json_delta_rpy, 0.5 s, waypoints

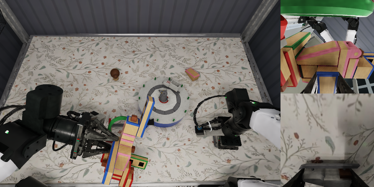R 196 -313 16, 0 0 -100, 100 -6 0, 68. L 120 64 243, -22 -96 -20, 63 -29 72, 31. Camera 3 4 709, 49 -2 -87, -1 -100 2

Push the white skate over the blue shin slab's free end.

{"right": {"position": {"x": 35.3, "y": 18.6, "z": 64.1}, "rotation": {"roll": 5.9, "pitch": -8.4, "yaw": -10.5}, "grip": 0.28}, "left": {"position": {"x": 0.1, "y": -0.1, "z": 0.4}, "grip": 0.00}}
